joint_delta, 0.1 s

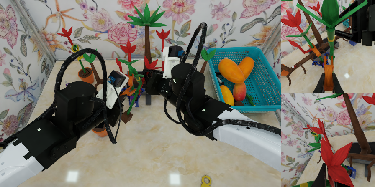R joints 40 91 66 12 4 36, 393 14 284, 78 58 -21, 38 -73 -57, 9. L joints -36 65 56 -17 -5 10, 310 91 271, 77 -46 -44, -58 -79 -20, 13. Camera -2 -1 710, 59 7 -80, 4 -100 -5

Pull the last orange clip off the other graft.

R498504489496506492491 L495449487451487492487
